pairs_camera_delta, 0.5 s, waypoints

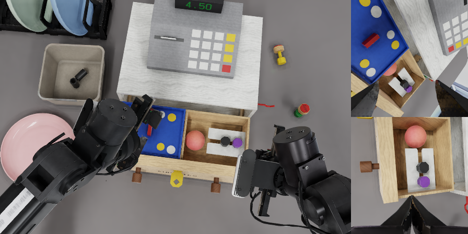R 157 94 700, -29 -7 95, 20 -98 -1, 0. L -49 21 669, 43 -21 88, 48 -77 -42, 62. Camera 907, 2 -28 -96

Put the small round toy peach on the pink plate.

R: position x=+25 y=+14 z=+1 rotation rx=-2.0 ry=+3.5 rz=-0.1 | L: position x=+43 y=+6 z=+47 rotation rx=-14.4 ry=-4.3 rz=-10.8 grip=+1
